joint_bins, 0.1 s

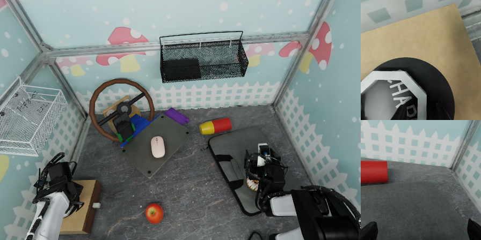R joints -1 88 12 67 6 -9, 366 -333 117, 98 -13 -17, -10 -98 18, 92. L joints 23 70 41 -38 -21 -40, 217 466 87, 19 47 -86, 93 -36 1, 30. Camera -50 1 861, 64 0 -77, -4 -100 -3

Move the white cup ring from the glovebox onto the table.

128 128 128 128 128 128 255 128 128 128 128 128 128 82
